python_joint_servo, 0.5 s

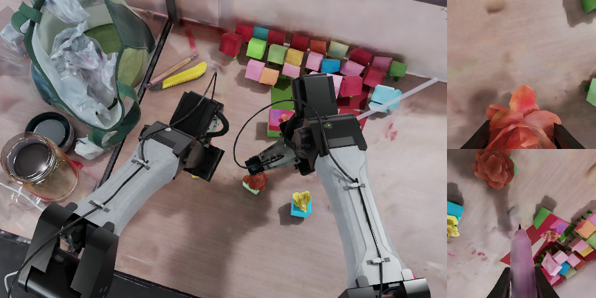R joints 25 123 114 -63 2 -107, 446 -30 146, 29 10 -95, 71 64 28, 26. L joints -10 104 72 -40 0 1, 391 161 76, 30 -6 -95, -19 -98 0, 61. Camera 101 20 953, 34 10 -93, 29 -96 0
right.servo_j([0.432, 2.145, 1.989, -1.105, 0.039, -1.860])
right.gripper.move(0.026)
left.servo_j([-0.178, 1.823, 1.251, -0.694, 0.002, 0.012])
left.gripper.move(0.061)

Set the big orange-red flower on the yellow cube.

right.servo_j([0.432, 2.129, 1.991, -1.099, 0.040, -1.858])
right.gripper.move(0.000)
left.servo_j([-0.180, 1.822, 1.245, -0.693, 0.005, 0.012])
left.gripper.move(0.083)
